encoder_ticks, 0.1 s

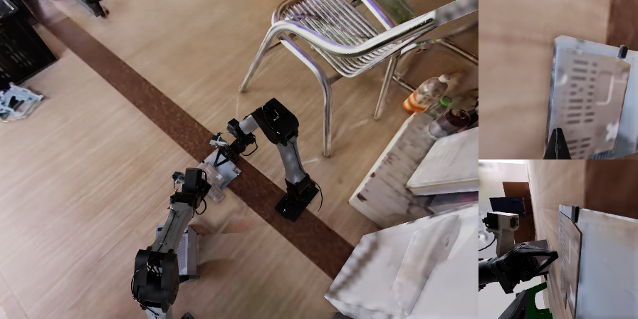R joints -7 121 59 -37 -74 -10, 325 -215 39, 8 96 -26, -2 -26 -96, 65. L joints -54 129 94 -26 1 -60, 312 -103 24, 28 -40 -87, 3 -90 43, 0. Camera -18 32 971, 29 -32 -90, -74 -67 0
1972,3426,2723,1626,1202,1939,65,1429,3513,3122,1750,2057,1361,0

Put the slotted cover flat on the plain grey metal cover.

1972,3426,2722,1624,1209,1944,66,1422,3524,3152,1781,2041,1355,0
